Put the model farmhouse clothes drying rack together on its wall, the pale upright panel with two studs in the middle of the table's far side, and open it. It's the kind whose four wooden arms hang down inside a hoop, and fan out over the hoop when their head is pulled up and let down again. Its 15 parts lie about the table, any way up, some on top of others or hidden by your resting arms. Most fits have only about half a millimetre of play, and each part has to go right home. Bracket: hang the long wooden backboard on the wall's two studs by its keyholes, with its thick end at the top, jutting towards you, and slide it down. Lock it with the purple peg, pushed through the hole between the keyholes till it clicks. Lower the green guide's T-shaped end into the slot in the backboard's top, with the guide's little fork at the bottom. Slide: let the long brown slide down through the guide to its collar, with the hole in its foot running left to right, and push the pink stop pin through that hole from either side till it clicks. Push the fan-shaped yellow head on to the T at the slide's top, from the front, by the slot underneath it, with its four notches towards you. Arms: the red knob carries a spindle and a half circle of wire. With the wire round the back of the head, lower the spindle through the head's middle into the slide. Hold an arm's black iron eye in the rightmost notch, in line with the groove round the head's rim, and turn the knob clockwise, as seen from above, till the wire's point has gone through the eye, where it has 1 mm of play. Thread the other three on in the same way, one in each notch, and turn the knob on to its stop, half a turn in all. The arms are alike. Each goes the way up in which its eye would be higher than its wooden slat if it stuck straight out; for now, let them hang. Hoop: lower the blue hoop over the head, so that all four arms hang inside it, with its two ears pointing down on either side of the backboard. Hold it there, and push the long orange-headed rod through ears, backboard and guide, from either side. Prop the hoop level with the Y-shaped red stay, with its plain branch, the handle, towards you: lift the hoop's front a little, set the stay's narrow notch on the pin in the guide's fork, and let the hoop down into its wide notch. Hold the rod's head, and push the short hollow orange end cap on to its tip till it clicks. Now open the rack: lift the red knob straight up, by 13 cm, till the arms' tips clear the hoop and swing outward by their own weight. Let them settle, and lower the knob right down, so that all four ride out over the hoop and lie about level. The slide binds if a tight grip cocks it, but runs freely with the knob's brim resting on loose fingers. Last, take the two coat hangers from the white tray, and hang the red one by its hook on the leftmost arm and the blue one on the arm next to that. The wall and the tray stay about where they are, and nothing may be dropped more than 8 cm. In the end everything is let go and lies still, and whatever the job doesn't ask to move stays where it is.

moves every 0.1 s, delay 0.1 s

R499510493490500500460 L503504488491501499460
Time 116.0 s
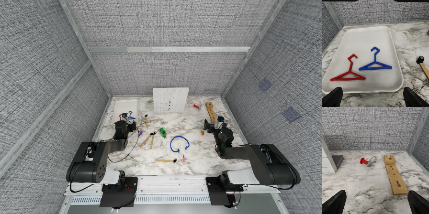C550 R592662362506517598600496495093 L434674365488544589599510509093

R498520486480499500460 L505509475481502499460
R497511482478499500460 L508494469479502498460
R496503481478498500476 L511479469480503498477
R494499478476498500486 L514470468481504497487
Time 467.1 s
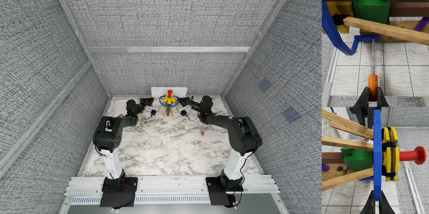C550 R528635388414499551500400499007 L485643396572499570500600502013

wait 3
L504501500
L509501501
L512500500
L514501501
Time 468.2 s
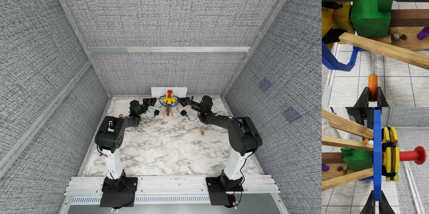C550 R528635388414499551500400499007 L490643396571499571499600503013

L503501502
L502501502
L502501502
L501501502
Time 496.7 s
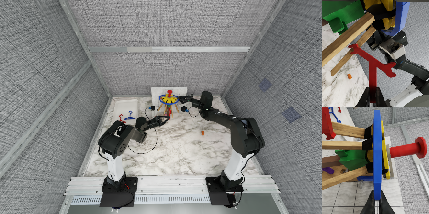C550 R528634390414509550500402519007 L514645356594486532501410457010

L499490501505499498491
L499494500503499498491
L499497500
hold
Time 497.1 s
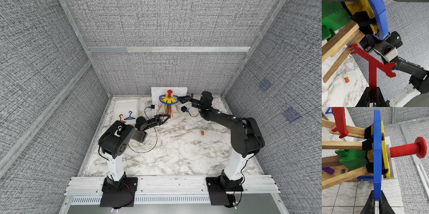C550 R528634390414509550500402519007 L514642356593482531499412453010

hold
L500502501
L500502501
L500502501
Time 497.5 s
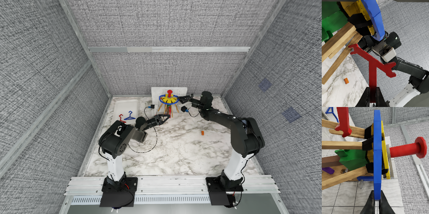C550 R528634390414509550500402519007 L514642356593481532499412452010

L500502500
L501502500
L501502500
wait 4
L499501504499502501491
L498501509
L499501513499503501491
L498501514
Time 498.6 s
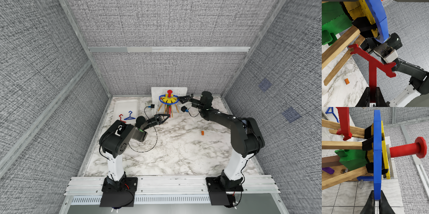C550 R528634390414509550500402519007 L513642358593482532499412453010

L499502513499503500491
L500502512498503500491
L500503509495502501491
L500502507492502501491
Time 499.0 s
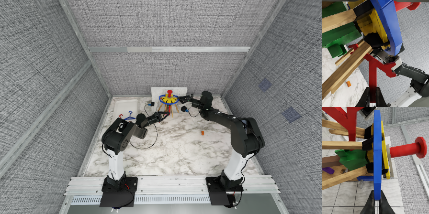C550 R528634390414509550500402519007 L513643363593482532498411454010

L500501503494502501491
L500498502496502500491
L500497500
L500497499
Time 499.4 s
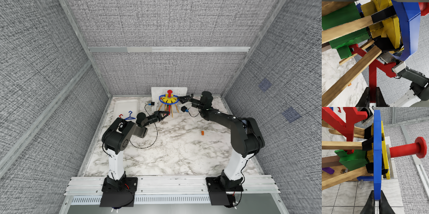C550 R528634390414509550500402519007 L513644364593484532499409459010

L500497499
L500497499
L500497499
L500496498
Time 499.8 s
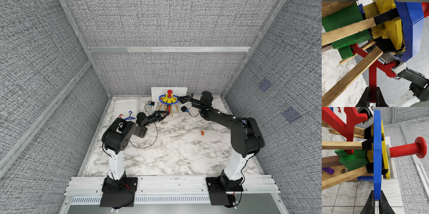C550 R528634390414509550500402519007 L513644365593484532498408460010

L500497498
L500497498
L501497498
L501497499
L500497499
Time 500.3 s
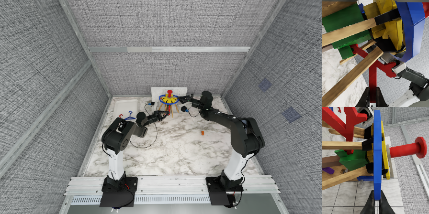C550 R528634390414509550500402519007 L513644365593484532498408460010

L500497499
L501497499
L500497499
L500497499
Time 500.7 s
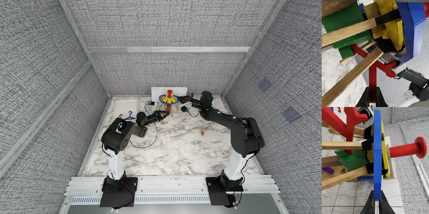C550 R528634390414509550500402519007 L513644364594485532498408461010

L500497498
L501497498502501500491
L501498498
L500499499502501501491
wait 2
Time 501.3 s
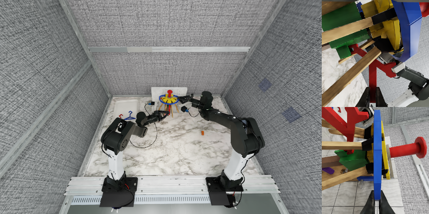C550 R528634390414509550500402519007 L513644364594485531498408460010

hold
hold
hold
hold
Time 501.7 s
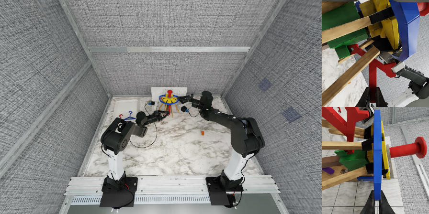C550 R528634390414509550500402519007 L513644364594485530498409460010

L500501500
L500501500501500499491
hold
L500502500
L500502501
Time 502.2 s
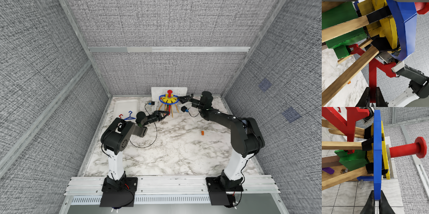C550 R528634390414509550500402519007 L513643363594485529498409458010

L500503502
L500504502
L500506502
L499508503
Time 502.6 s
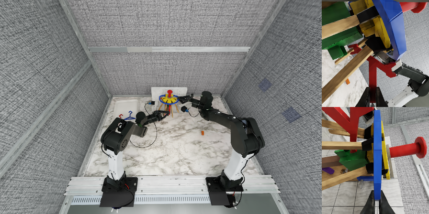C550 R528634390414509550500402518007 L513642363594483528497410457010

L499508503497499500491
L499506502
L500505501
L500506501
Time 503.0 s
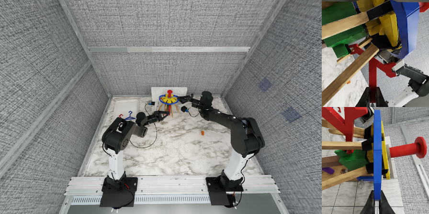C550 R528634390414509550500402518007 L513644363594484528497409458010

L500507501
L500507502
L499506502
L499506502
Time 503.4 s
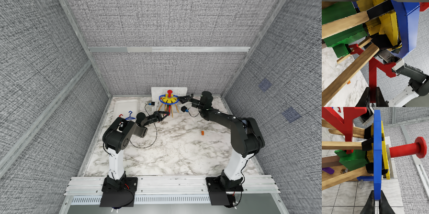C550 R528634390414509550500402518007 L513644363594483528497410457010

L499506502
L500506502
L500506502
L500506502
L500506502
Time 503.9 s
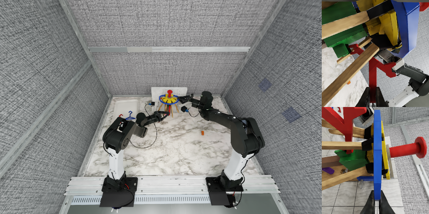C550 R528634390414509550500402518007 L513644363594483528497410457010

L500506501
L500505501
L500505501
L500505501
L500505501
L500505501
L500505501
L500505501
L500505501
L500505501
L500505501
L499504501
L499503501497499501491
L499502502497499501491
L499501502497499501491
L500500501497500501491
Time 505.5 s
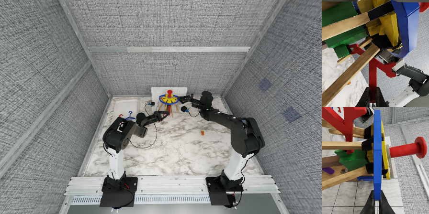C550 R528634390414509550500402518007 L513644363594483529497410456010

L501500500497500500491
L501500500497500500491
L502500500497500500491
L501500500497500500491
L501500501497500500491
L501500500497500500491
L501500500497500500491
L500500501496499500491
L499501502496499500491
L498501502496499500491
L498501503496499500491
L499501503496499500491
L501501502496500500491
L502501502496500500491
L502501502496500500491
L502501501496499500491
L501501500496499500491
L500501500496499500491
L498501500496499500491
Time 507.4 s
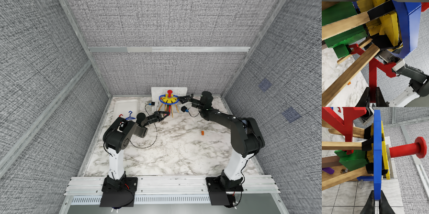C550 R528634390414509550500402518007 L513644363594483529497410456010

L498502501496499500491
L497502502496499500491
L497501502496499500491
L498502502496500501491
L500502501496500501491
L501502500496500501491
L501502500496500500491
L500502500496500500491
L499502501496500500491
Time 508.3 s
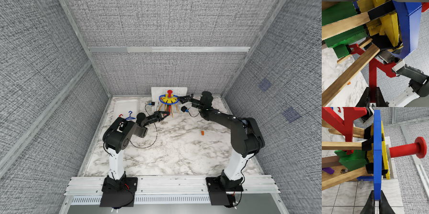C550 R528634390414509550500402518007 L514644363594483529497410457010

L499502501496500500491
L499502501497500500491
L499502501497500501491
L500502501497500501491
L500502500497500501491
L500502500
L500503500
L500503500
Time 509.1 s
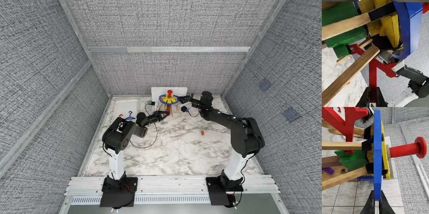C550 R528634390414509550500402518007 L514644364594483529497409459010

L500503500
L500503500
L499499501
L499495501
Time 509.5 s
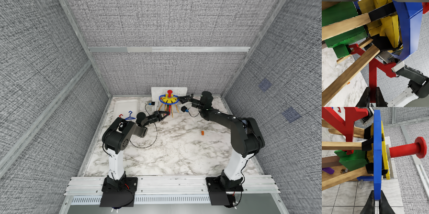C550 R528634390414509550500402518007 L514644364594484529497409459010

L499493501
L499492500500500499491
L499492500
L499492500
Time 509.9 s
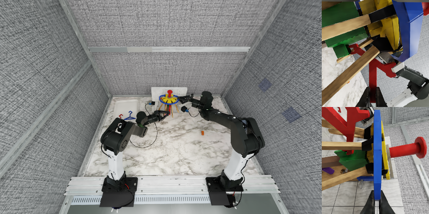C550 R528634390414509550500402518007 L514643364594485530498408461010

L499492500503500499491
L499492500503500499491
L499492500503500499491
L499493500503500499491
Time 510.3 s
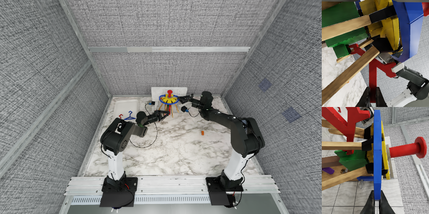C550 R528634390414509550500402518007 L514643364594485530498407462010

L499493500503500499491
L499493500503500499491
L499493500503500499491
L499493500503500499491
L500493500503500499491
L500494500503500499491
L500495500
L500495500
L500495500
L500495500
L500495500
L500495500
L500495500
L500495500
L500496500
L500496500
L500496500
L500496500
L500496500
L500496500
L500496500
L499497499
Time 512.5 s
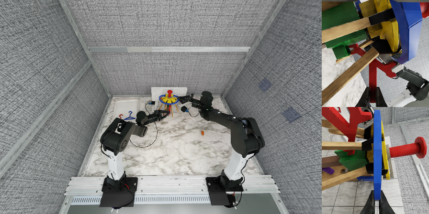C550 R528634390414509550500402518007 L514642364594485530497407463010

L500498497
L500498497
L500500497
L499502497504501500491
L499503497504501500491
L499504497504501500491
L499504497504501500491
L500504497504501500491
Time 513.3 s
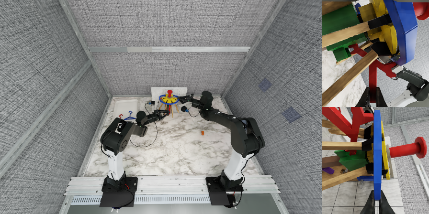C550 R528634390414509550500402518007 L513642365594485531497408462010

L500504497503501500491
L500504497
L500504497
L500504497
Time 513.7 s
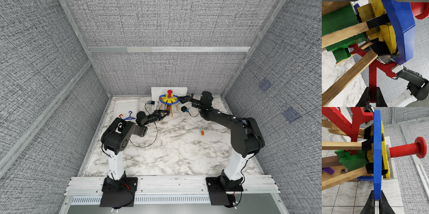C550 R528634390414509550500402518007 L513642364594484530497408460010

L500504497
L500504497
L500504498
L500505499
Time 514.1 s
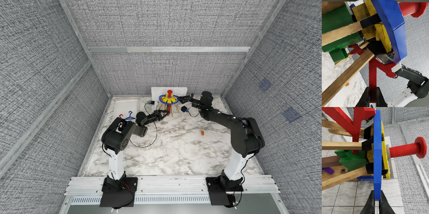C550 R528634390414509550500402518007 L513642364594482529496410457010

L500505499
L500505500
L500504500
L500502501
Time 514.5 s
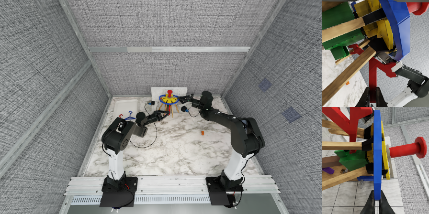C550 R528634390414509550500402518007 L513643364594483529496409458010

hold
hold
hold
hold
hold
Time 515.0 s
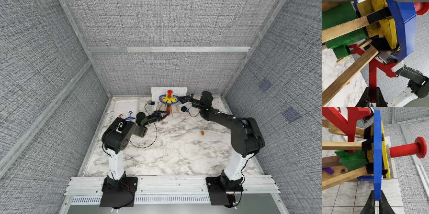C550 R528634390414509550500402518007 L513643364594483529497409459010

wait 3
L500500500
hold
L500501500
hold
hold
L501501500
L501501500
L500502500
hold
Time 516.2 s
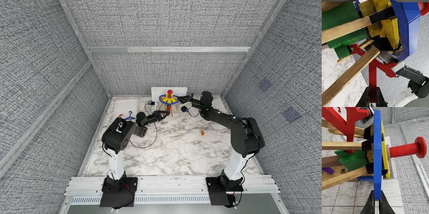C550 R528634390414509550500402518007 L513644364594484529497409459010

hold
L501501500
hold
L501501500
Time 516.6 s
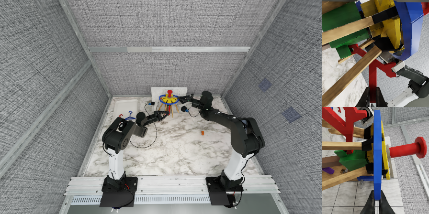C550 R528634390414509550500402518007 L513644364594483530497409459010

L501501500
L501503500
L501504500
L500505500
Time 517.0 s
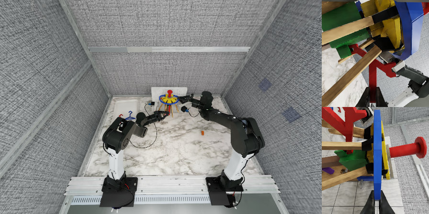C550 R528634390414509550500402518007 L513644364594483530497409458010

L500506500
L500505500
L501505500
L501504500
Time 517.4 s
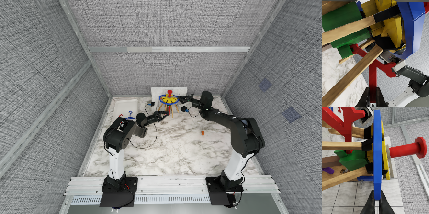C550 R528634390414509550500402518007 L513645364594482530496410458010

L501504500
L500503500
L500503500
L500503500
L501503499
L501502499
hold
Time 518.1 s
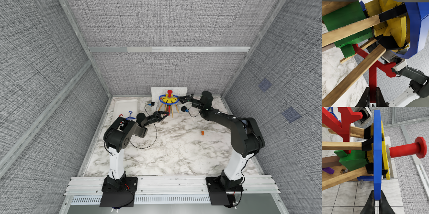C550 R528634390414509550500402518007 L513646364594483530497409458010

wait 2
L501502499
L501503499
L502504499
L502504498
L502503499
L502504499
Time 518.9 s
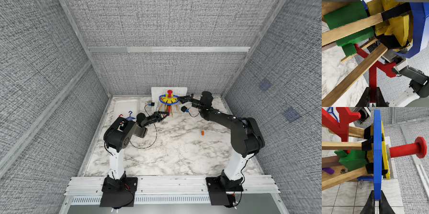C550 R528634390414509550500402518007 L513647364594484530497409459010

L502501499
L502501499
L502501499
L502501499
L502501499
L502501499
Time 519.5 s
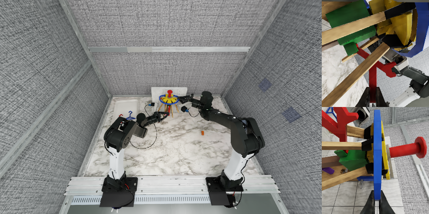C550 R528634390414509550500402518007 L513647364594483530497409459010

L502501499
L502501499
L502501499
hold
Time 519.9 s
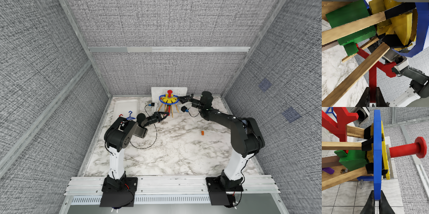C550 R528634390414509550500402518007 L513647364594483530497409459010

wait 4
L501499499496501500491
L501497500493501501491
L501495500490501501491
L501493500487501501491
L501492501484501500491
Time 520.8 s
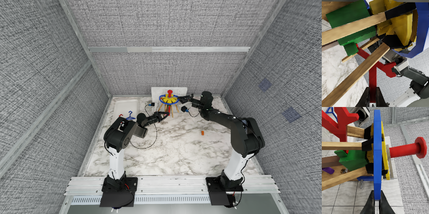C550 R528634390414509550501402518007 L513646364594485531498408462010

L501491501483501500491
L501493500487501500491
L501495500490501500491
L501497500493501500491
